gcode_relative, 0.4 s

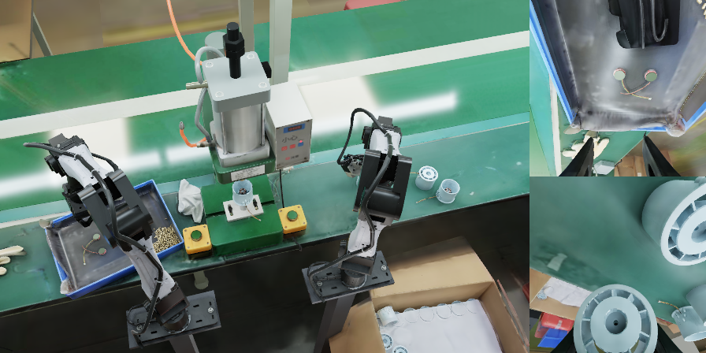R 190 -379 78, -10 -21 -97, 63 -77 10, 51. L 291 413 122, -8 23 -97, -95 -31 1, 42. Camera -453 118 1215, 56 -14 -82, -25 -97 0

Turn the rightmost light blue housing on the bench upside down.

T1 G91 G1 X-1.6 Y-46.3 Z14.5 A3.3 B-8.3 C-5.7 S10.3
